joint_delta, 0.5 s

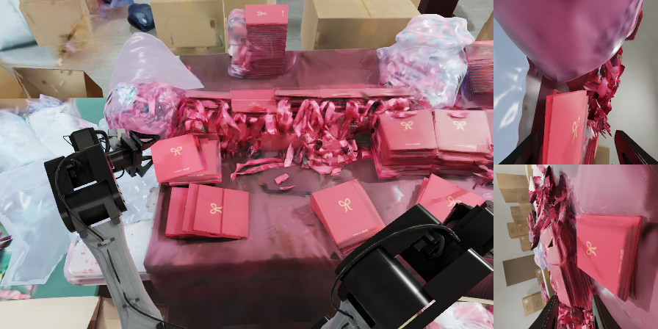R joints -61 89 37 24 -16 82, 243 -488 131, 65 -61 -45, -32 31 -90, 34. L joints 25 142 97 -1 67 -42, 556 232 61, 64 -72 -28, 13 -26 96, 74. Camera -114 1 749, 65 -3 -76, -5 -100 0

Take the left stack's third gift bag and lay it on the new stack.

R500500500500500500501 L499472493503510530462
